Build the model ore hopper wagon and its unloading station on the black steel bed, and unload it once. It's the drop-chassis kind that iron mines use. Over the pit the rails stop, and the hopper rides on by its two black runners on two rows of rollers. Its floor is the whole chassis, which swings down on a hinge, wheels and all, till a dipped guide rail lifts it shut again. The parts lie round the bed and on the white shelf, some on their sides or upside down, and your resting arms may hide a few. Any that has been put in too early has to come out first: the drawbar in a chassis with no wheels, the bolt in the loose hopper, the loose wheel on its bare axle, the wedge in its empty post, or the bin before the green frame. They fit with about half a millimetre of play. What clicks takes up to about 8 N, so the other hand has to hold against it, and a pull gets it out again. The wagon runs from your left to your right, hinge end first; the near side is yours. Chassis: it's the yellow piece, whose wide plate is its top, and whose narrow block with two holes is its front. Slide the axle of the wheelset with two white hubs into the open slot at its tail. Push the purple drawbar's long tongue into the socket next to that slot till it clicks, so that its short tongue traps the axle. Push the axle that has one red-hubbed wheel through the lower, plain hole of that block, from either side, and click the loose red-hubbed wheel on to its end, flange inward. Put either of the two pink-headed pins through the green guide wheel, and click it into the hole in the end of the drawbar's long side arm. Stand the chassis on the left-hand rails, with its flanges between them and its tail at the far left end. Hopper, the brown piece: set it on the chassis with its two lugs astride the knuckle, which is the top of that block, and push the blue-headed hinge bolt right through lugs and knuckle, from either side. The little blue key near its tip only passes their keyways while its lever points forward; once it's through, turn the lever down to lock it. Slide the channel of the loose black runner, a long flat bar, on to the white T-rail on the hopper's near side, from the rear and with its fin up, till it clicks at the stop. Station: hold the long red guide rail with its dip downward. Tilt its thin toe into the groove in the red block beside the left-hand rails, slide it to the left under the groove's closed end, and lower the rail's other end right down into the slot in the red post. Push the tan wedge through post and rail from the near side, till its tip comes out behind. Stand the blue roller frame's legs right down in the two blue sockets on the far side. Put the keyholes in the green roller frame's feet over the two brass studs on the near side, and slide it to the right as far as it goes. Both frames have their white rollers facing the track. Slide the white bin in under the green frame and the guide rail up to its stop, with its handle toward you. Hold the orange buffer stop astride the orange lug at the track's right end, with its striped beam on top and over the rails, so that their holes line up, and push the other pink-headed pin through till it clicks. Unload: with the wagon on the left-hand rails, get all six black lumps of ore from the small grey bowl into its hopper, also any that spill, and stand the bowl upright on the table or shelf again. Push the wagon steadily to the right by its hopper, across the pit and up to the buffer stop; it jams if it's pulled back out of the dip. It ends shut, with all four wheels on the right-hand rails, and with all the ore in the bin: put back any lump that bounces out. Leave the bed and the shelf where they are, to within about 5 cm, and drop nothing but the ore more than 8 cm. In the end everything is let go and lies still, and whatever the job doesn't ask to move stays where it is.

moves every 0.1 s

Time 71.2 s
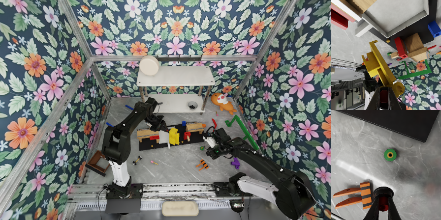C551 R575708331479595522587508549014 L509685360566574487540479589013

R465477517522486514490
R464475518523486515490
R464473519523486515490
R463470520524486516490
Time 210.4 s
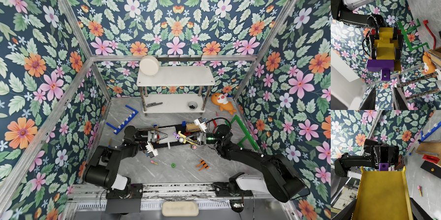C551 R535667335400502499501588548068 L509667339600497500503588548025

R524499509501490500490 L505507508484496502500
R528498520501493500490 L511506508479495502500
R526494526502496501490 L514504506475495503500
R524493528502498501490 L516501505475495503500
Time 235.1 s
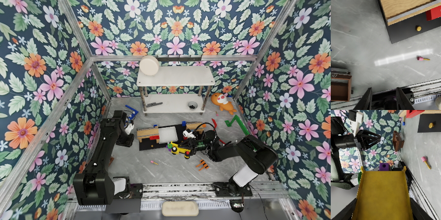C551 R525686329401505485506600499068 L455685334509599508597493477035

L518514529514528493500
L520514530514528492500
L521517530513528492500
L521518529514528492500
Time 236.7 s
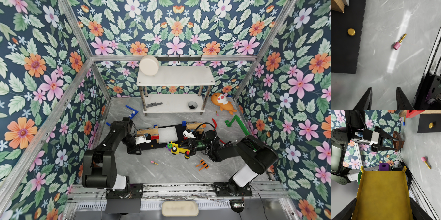C551 R525686329401505485506600499068 L469703329537592485528473408035

L524517516519526483500
L525517515519525482500
L524516514519525481500
L525516513519525481500
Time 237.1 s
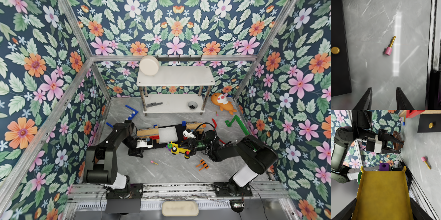C551 R525686329401505485506600499068 L472706327544587479503476403035

L524516512520525480500
L524516511520524480500
L524515510520523480500
L523514511520521480500
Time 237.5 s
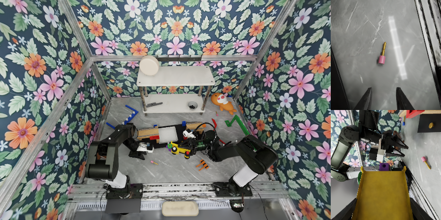C551 R525686329401505485506600499068 L475710324550583474478483404035

L521511512519516482500
L517510512516511486500
L514510512513508489500
L513511510511506490500
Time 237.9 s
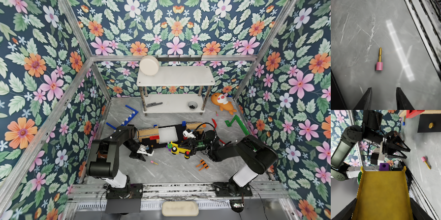C551 R525686329401505485506600499068 L477711322553580472466489406035

L512513509509505491500
L512513507509504492500
L511511510509502492500
L511509512510501493500
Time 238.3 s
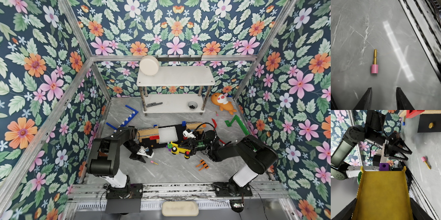C551 R525686329401505485506600499068 L477713320553579469463488408035

L511508515510500493500
L511507515510500493500
L511507515510500493500
L511507514510500493500
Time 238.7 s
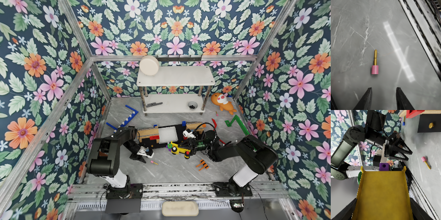C551 R525686329401505485506600499068 L478713320554578469462490408035

L509507515510500494500
L507505516509500495500
L505504516509500497500
L503503513507500498500
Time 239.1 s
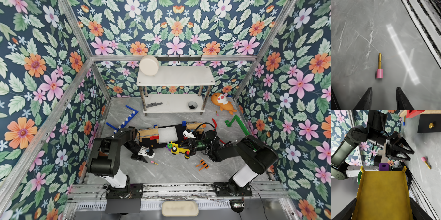C551 R525686329401505485506600499068 L480714322558577473462495408035

L501503510506500499500
L500502506503500500500
L499501503
hold
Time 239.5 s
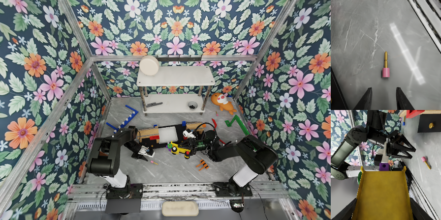C551 R525686329401505485506600499068 L480715324558578476462499407035

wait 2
L500502499
L502503499
L503504499500499500500
L503506498
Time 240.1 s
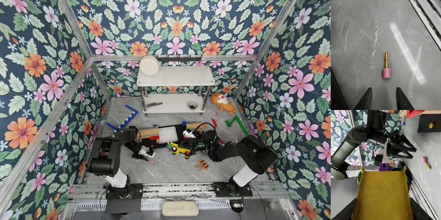C551 R525686329401505485506600499068 L480716324558578476461500408035

L503506497
L504505498
L505505498
L505505498
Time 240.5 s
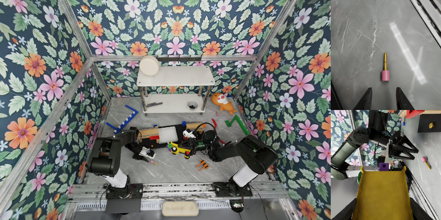C551 R525686329401505485506600499068 L481717323558578476461501408035

L505506498
L505506499
L505505499
L505505499
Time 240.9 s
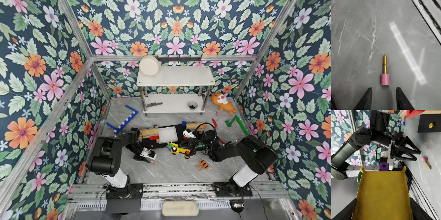C551 R525686329401505485506600499068 L482719323558578476461500408035

L505505498
L505505498
L505505499
L505505499
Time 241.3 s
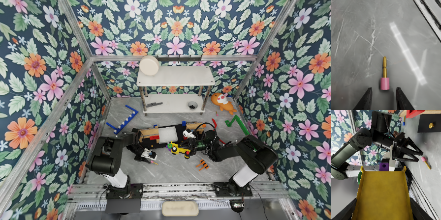C551 R525686329401505485506600499068 L484720322558578476461500408035

L505506499
L505505499
L505505498
L505505498
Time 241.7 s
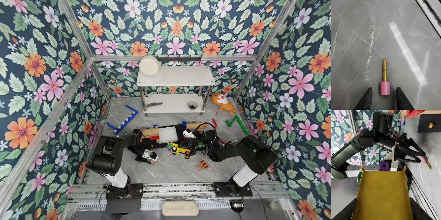C551 R525686329401505485506600499068 L485722322558578476461500408035

L504503498
L503502500
L502501500
hold
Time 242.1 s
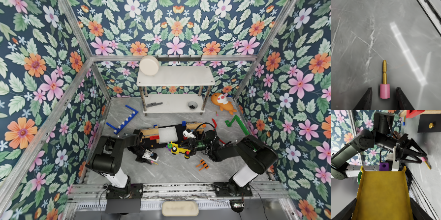C551 R525686329401505485506600499068 L485723321558578476461500408035

hold
hold
hold
hold
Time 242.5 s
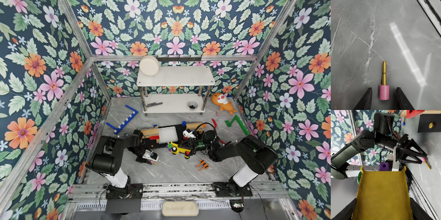C551 R525686329401505485506600499068 L486723321558578476462499407035

hold
hold
hold
L500499500500501500464
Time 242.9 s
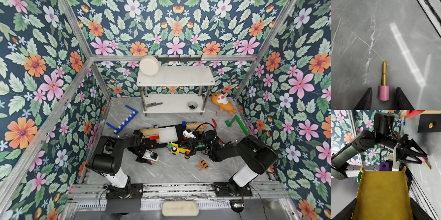C551 R525686329401505485506600499068 L486723321558578476463499407024

L500499501500501500464
L500499501500501500486
L500499501500500500488
L500499501500500501488
L500499501500500501488
hold
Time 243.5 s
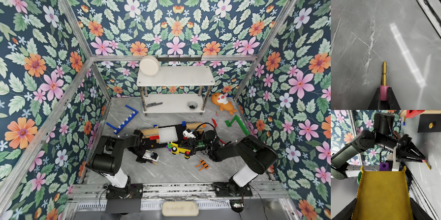C551 R525686329401505485506600499068 L486723321558578476463499407012

hold
hold
hold
L499500502
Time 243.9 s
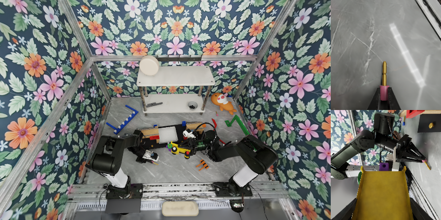C551 R525686329401505485506600499068 L486723321558577475463499407012

L499500502
hold
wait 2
L495494493498500503490
R500500501 L490487486494500505490
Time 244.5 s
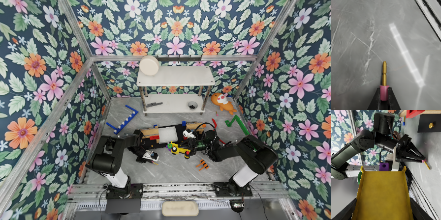C551 R525686329401505485506600499068 L486722320557578474463497407012

L487480480492501507490
L486477477491501508490
L478475485497497511490
L471473495504492514490
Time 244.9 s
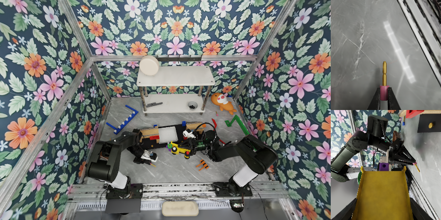C551 R525686329401505485506600499068 L482715316552581471464490407012

L470474509506485513490
L473477518505479511490
L477483523501476509490
L480486525500474507490
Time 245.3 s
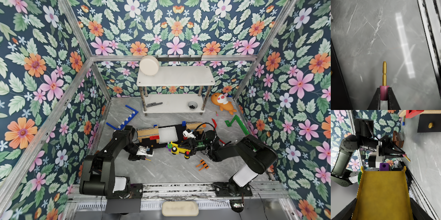C551 R525686329401506485506600498068 L475708322548587486484493401012

L482485528501474506490
L482484530502473505490
L480483529502473505490
L478483527502473505490
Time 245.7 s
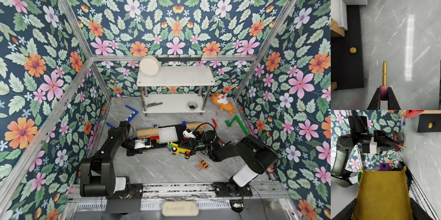C551 R525686329401506485506600498068 L470703330546589499511493401012

L476483525502473504490
L476482523501473504490
L475481521501473504490
L474480521502473504490
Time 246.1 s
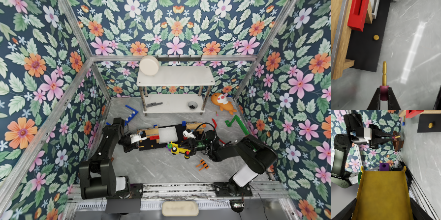C551 R525686329401506485506600498068 L463699337542590509537492408012

L473479519502473504490
L472479519503473504490
L472478518503474504490
L471478517503473504490
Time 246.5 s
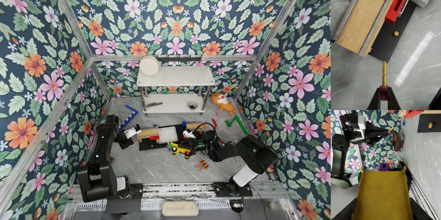C551 R525686329401506485506600498068 L456693341537591519560492421012

L470477516504473503490
L470477515504473503490
L469476514505473503490
L469475514505473503490
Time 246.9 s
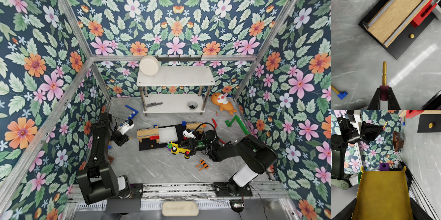C551 R525686329401505485506600499068 L448688344530592526579492439012

L468474513506473503490
L468473512506473503490
L468472510506473503490
L468472509506473503490
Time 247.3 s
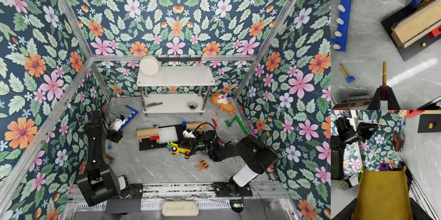C551 R525686329401505485506600499068 L441682346522591534592492462012

L468472507507472502490
L469472506507472501490
L473471506507472499490
L478470507507472498490
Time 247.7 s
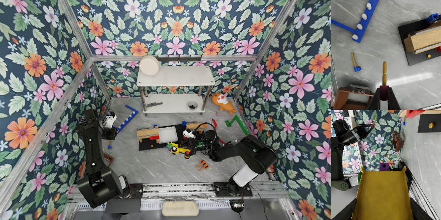C551 R525686329401505485506600499068 L434676347514591540599490488012

L491471510506474494490
L501473512505476491490
L516476514503479486490
L529480516501482482490
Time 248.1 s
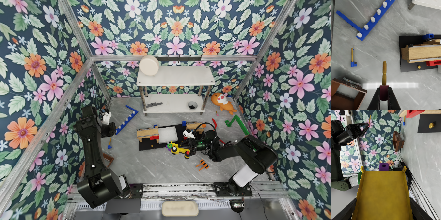C551 R525686329401505485506600499068 L435669348514589543597479510012

L538484517499485479490
L542487516497487477490
L529489514499489483490
L530488512498490483490
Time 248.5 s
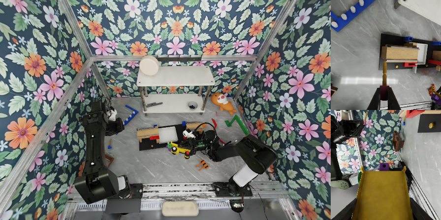C551 R525686329401505485506600499068 L447667351528588539590462522012

L534486511497490482490
L528487511498492486490
L533487509496492484490
L535487507494491483490
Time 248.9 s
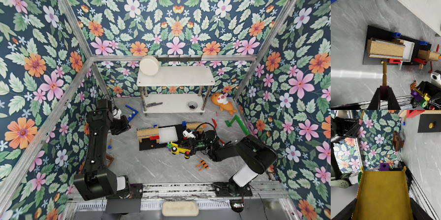C551 R525686329401505485506600499068 L457665352538586535581451532012

L528488508496492486490
L532488505494492486490
L535487504491492485490
L541486502488491484490
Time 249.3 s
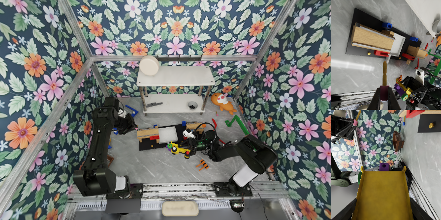C551 R525686329401505485506600499068 L468663351547584528572445543012

L545486499486491483490
L544486495484490484490
L543486493483490485490
L542486491482490486490
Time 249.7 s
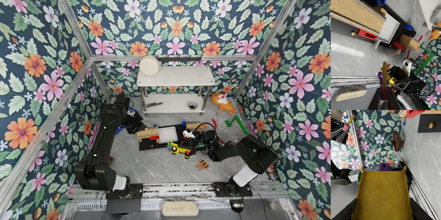C551 R525686329401505485506600499068 L482660349557580516561445558012

L542486489480490487490
L541486487479490488490
L541486485478490489490
L539487483477490490490
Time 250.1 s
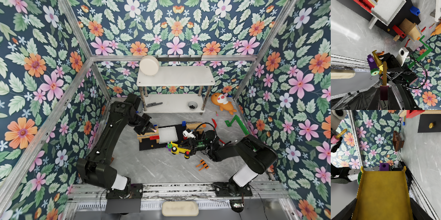C551 R525686329401505485506600499068 L494658343564577503551455573012

L538487481477490492490
L537486480476491493490
L536486478476492494490
L535486478476492495490
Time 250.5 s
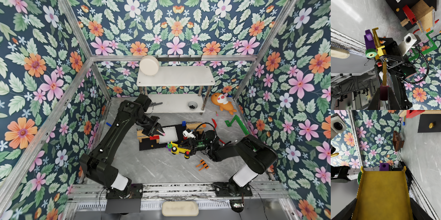C551 R525686329401505485506600499068 L506655336567573489545471585012

L534486477476493496490
L531489479478493496490
L528492481479494497490
L516502489484494498490
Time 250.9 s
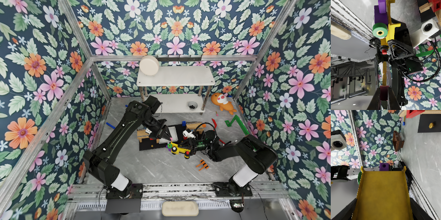C551 R525686329401505485506600499068 L514653329569569477541490591012

L506511497489495500490
L498516505494495499490
L495517510497496498490
L496512511500497497490
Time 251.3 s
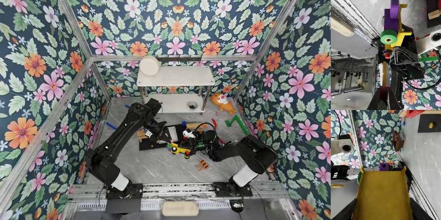C551 R525686329401505485506600499068 L513658329568569474537499593012

L498508510502498496490
L500508508503499496490
L500509507503499495490
L500506506503500495490
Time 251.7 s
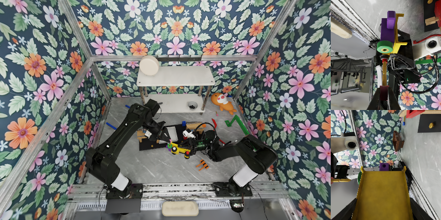C551 R525686329401505485506600499068 L512661330568569475534500594012

L500504503503500496490
L500503501502500496490
L500505498501501497490
L500504498501501497490
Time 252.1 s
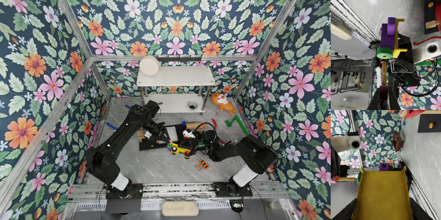C551 R525686329401505485506600499068 L512663330568569475534501594012

L500500499502500496490
L501499500503500496490
L501498500503501496490
L501497500503501496490
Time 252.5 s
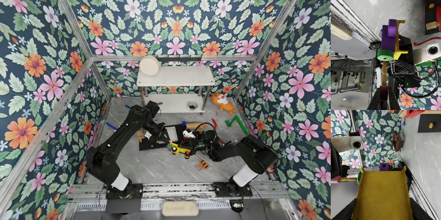C551 R525686329401505485506600499068 L512664330568569475534501594012

L501497500503501496490
L501497500502500496490
L500498500502500497490
hold
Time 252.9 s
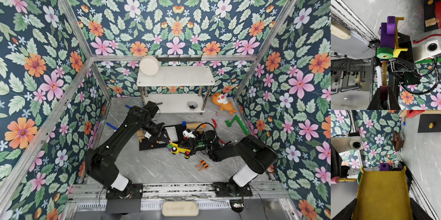C551 R525686329401505485506600499068 L512663330570567476534498594012

hold
hold
hold
hold
L498503500
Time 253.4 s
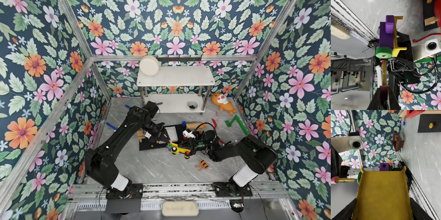C551 R525686329401505485506600499068 L512663330571567476534497594012

L497506501499500502490
L497505501
L498504500
L498503500
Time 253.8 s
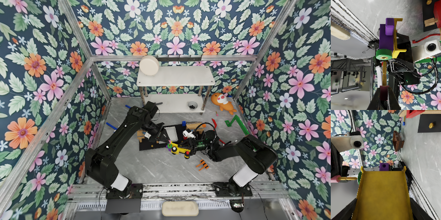C551 R525686329401505485506600499068 L512664331571567476534497594012

L498503500
L498503500
L499503500
L499503499
L499503500
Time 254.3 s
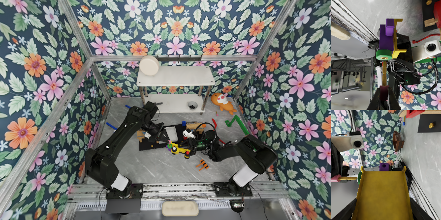C551 R525686329401505485506600499068 L512664331571567476535497594012

L499503500
L499503500
L499503501
L500503501
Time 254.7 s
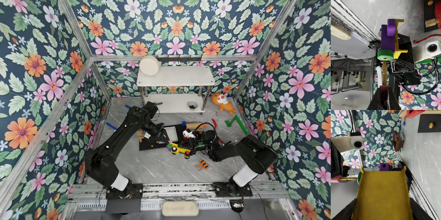C551 R525686329401505485506600499068 L511664330570567476535498594012

L500502501
hold
hold
hold
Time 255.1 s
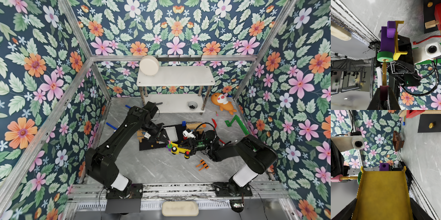C551 R525686329401505485506600499068 L511665330570567476534498594012

hold
L500500500
L500501500
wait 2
L500502500
L501504500
L501505500
L502505500
L502504500
